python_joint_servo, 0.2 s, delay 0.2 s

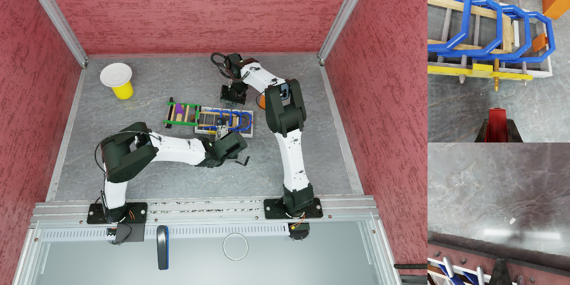R joints 21 132 107 -57 -13 30, 431 -96 30, 3 26 -97, -13 -96 -26, 0. L joints -69 111 66 -10 -28 -59, 238 -89 47, 60 -28 -75, -11 -96 27, 17. Camera -195 -17 917, 46 -2 -89, -3 -100 0
right.servo_j([0.372, 2.302, 1.869, -0.992, -0.230, 0.518])
right.gripper.move(0.000)
left.servo_j([-1.198, 1.944, 1.146, -0.182, -0.486, -1.032])
left.gripper.move(0.017)

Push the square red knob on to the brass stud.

left.servo_j([-1.190, 1.976, 1.142, -0.149, -0.481, -1.015])
left.gripper.move(0.000)
